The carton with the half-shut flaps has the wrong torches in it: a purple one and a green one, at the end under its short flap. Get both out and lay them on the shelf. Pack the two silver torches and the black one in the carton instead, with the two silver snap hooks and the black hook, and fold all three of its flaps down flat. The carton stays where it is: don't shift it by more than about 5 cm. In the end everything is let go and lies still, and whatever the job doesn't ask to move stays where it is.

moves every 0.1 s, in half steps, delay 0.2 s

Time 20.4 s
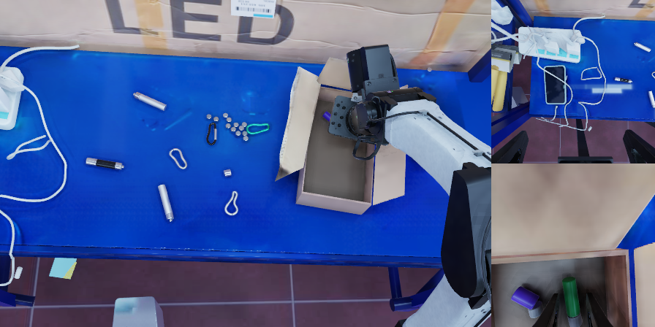C568 R566712351509591540597501476028 L408647316500589545600500499095

R500500500
hold
hold
R500502498500500500478
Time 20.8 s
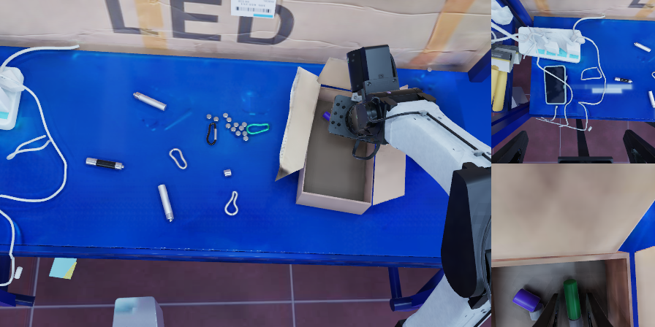C568 R565712351509591540597501476028 L408647316500589545600500499095

R500502500500500500478
R500502500500500500490
hold
R500502500500500500495
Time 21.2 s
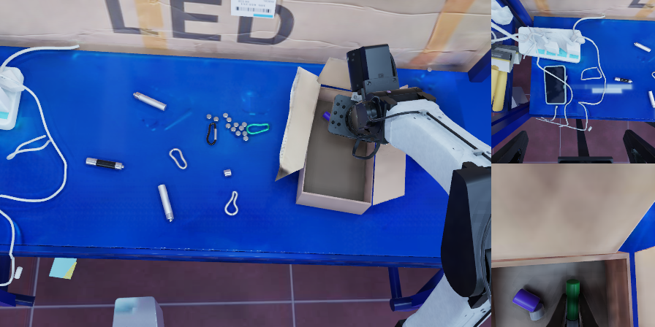C568 R565712351509591540597501476012 L408647316500589545600500499095

R500502500500500500495
hold
hold
hold
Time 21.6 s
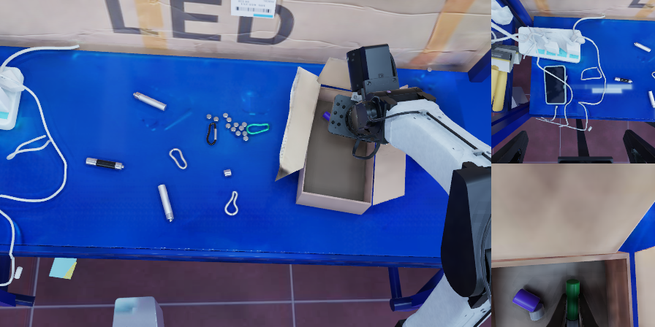C568 R565712351509591540597501476012 L408647316500589545600500499095

hold
R502486498
R504470498
R510432497
R514398497
R530382494
R543380487
R564412474
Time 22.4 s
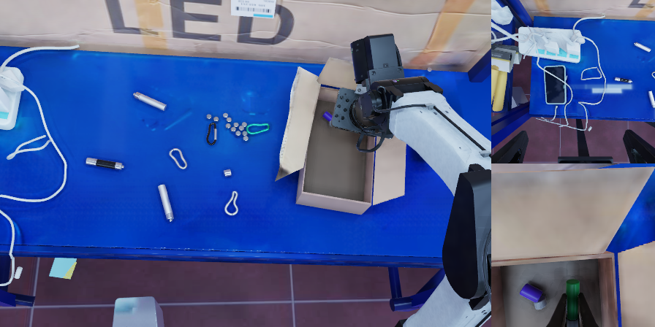C568 R567703352509592539597501475012 L408647316500589545600500499095

R577442467496494498490
R571462467496492498490
R572470471498490500490
R572470473502490500490
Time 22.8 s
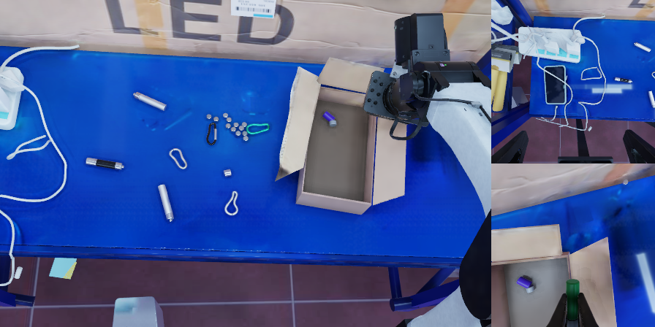C568 R579694350511592538596501471012 L408647316500589545600500499095

R578472473504490500490
R552476480502490498490
R546492477502488498490
R550506475500488500490
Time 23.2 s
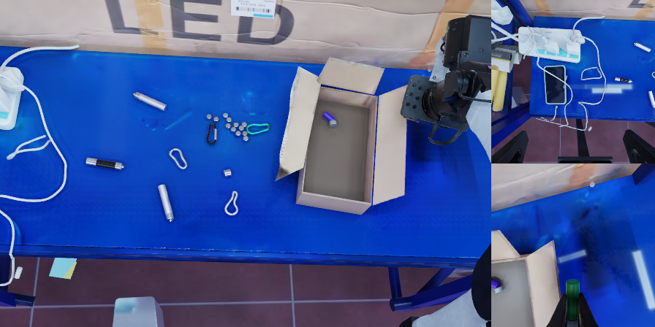C568 R593691347511592538595501470012 L408647316500589545600500499095

R539506481502488500490
R539518487504492498490
R522534496506490498490
R512554499506490500490
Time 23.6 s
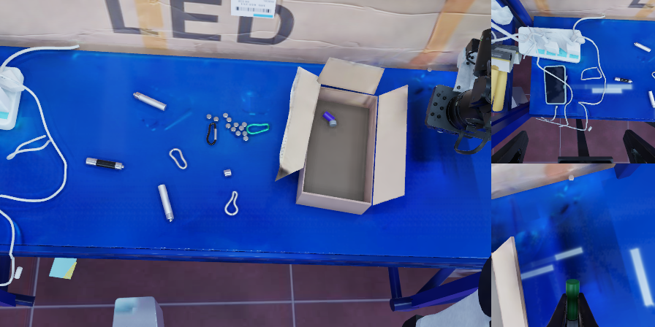C568 R601694343511593536596500471012 L408647316500589545600500499095

R510564503506490500490
R511566509508492499490
R509562511508492499490
R507546513508494499490
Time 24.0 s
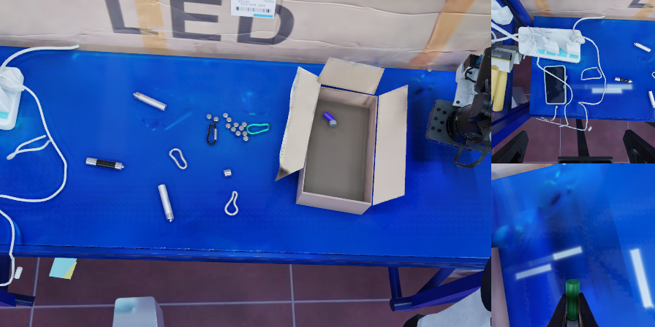C568 R602705342509593535596501473012 L408647316500589545600500499095

R507534515510494499490
R507526513510496499490
R505524508508496499490
R504520506506496498490
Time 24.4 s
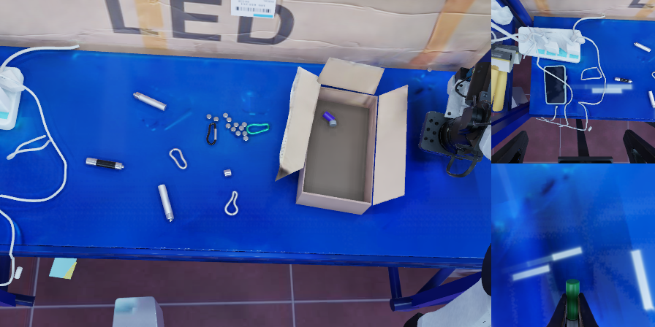C568 R603712342509593536597501474012 L408647316500589545600500499095

R502518504504496498490
R502518502504496498490
R502516500
R500518500
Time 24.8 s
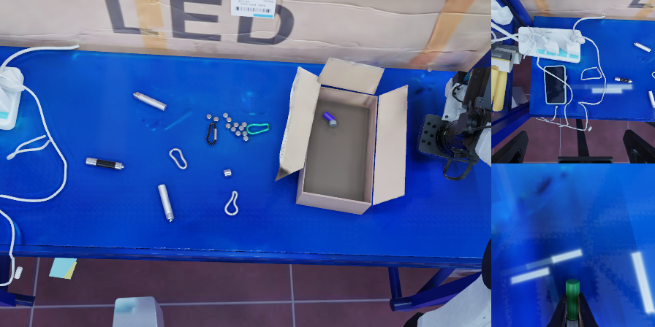C568 R604715343509592538597501474012 L408647316500589545600500499095

R500518500
R500516500
R500510498502496500515
R500506498502496500515
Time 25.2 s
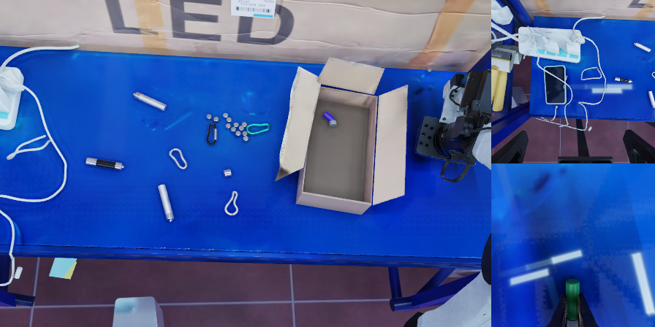C568 R604717343509592538597501474012 L408647316500589545600500499095

R500506496500496500513
R498506494
R498506494
R498506494
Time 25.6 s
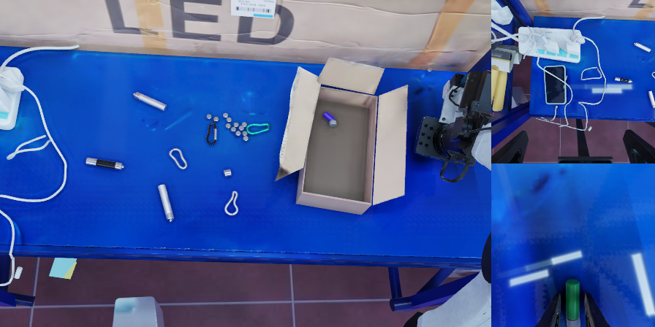C568 R604717344509592538597501474026 L408647316500589545600500499095

R498506494
R498506494
R498506494
R498506494
R498506494
R499506492
R499506492
R499506492
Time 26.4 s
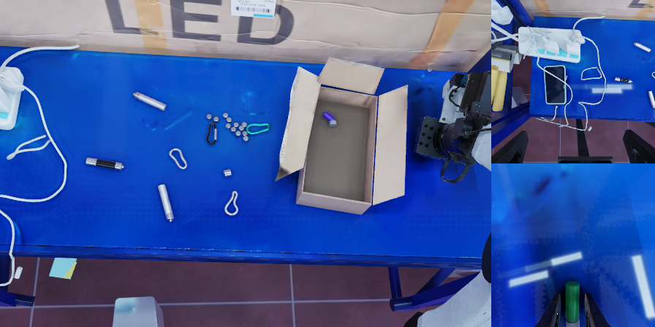C568 R604717344509591540597501475026 L408647316500589545600500499095

R497506490
R497492492498496500500
R495478492498494500500
R491440491498488502500
R486402493498484502500
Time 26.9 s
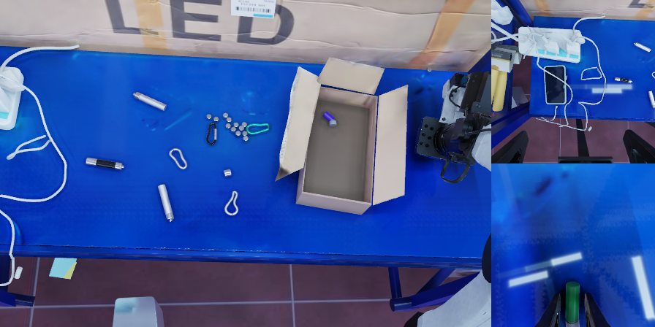C568 R604717344509591540597501477026 L408647316500589545600500499095

R486370501502482500500
R485354507506480500500
R470378500504476500500
R454408493500474502500
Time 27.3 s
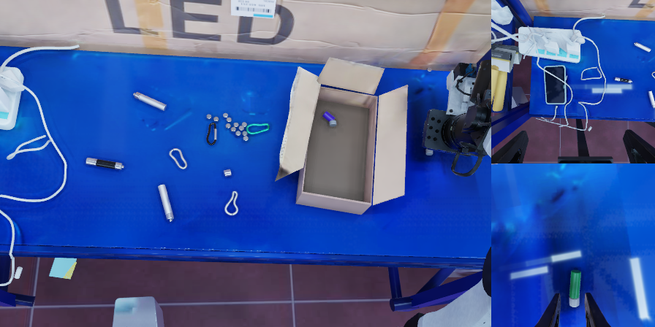C568 R603703346506591541599501484026 L408647316500589545600500499095

R428440493498466504500
R410454500500460504500
R419460504502464502500
R421462510506464500500
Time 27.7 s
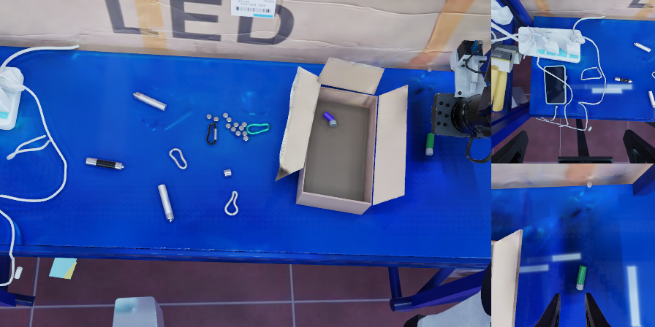C568 R596695346500592540600502498026 L408647316500589545600500499095

R419460516510464501500
R425462517510468501500
R416466520510464503500
R416470522512464503500
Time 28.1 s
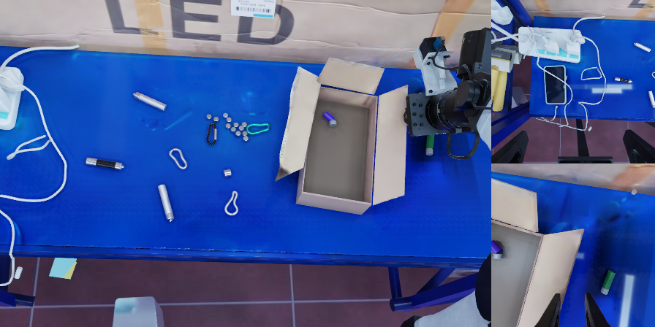C568 R584695347492592539599502516026 L408647316500589545600500499095

R424474523510466503500
R418486522510464503500
R416494528510460503500
R430496525510466503500
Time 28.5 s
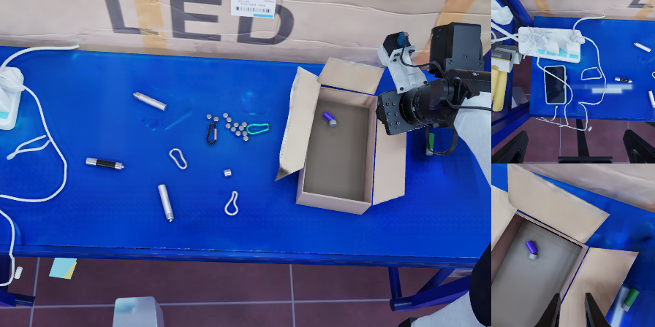C568 R573694349485591539595502532026 L408647316500589545600500499095

R438504526510470503500
R448506526510476503500
R456506523510480503500
R463512519508484503500
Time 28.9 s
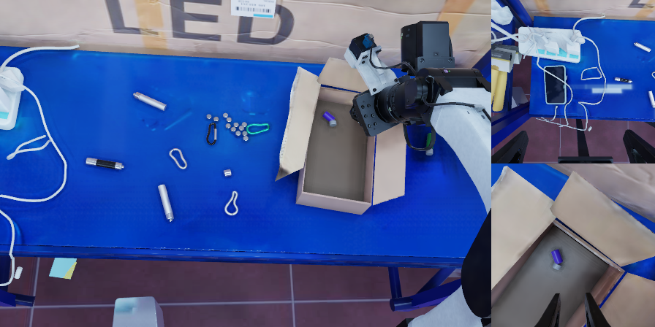C568 R563697351479591537589502546026 L408647316500589545600500499095

R469512514508488503500
R473516510506490502500
R475518506504490504500
R477514506502492504500
